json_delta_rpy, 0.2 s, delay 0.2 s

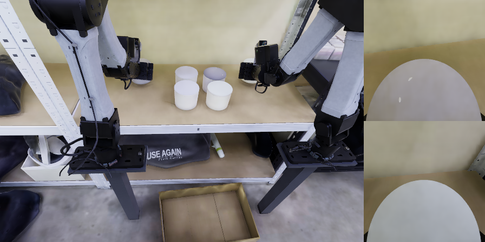R 407 -225 532, 89 -15 -42, -15 -99 3, 89. L 407 260 526, 83 -14 -55, -16 -99 0, 88. Camera -314 133 970, 69 -6 -72, -5 -100 3

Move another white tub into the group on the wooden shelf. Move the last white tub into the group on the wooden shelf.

{"right": {"position": {"x": -0.5, "y": 0.0, "z": -0.7}, "rotation": {"roll": -0.2, "pitch": 0.3, "yaw": 0.0}, "grip": 0.76}, "left": {"position": {"x": -0.4, "y": 0.0, "z": -0.8}, "rotation": {"roll": 0.1, "pitch": 0.4, "yaw": 0.3}, "grip": 0.76}}
